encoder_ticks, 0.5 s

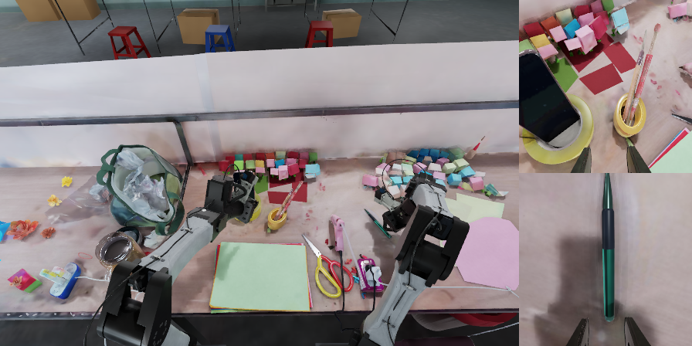R joints -31 124 97 -59 -7 -55, 380 -437 50, 13 6 -99, 41 -91 -1, 30. L joints -18 90 60 -9 18 9, 408 47 178, 62 -51 -59, -60 -80 6, 30. Camera -78 12 860, 67 1 -74, -1 -100 -2
1695,3457,3155,1378,1966,1421,30,1848,3066,2732,1946,2247,2150,30

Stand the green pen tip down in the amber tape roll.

1696,3459,3150,1384,1961,1419,30,1927,2943,2826,1707,2192,2127,30
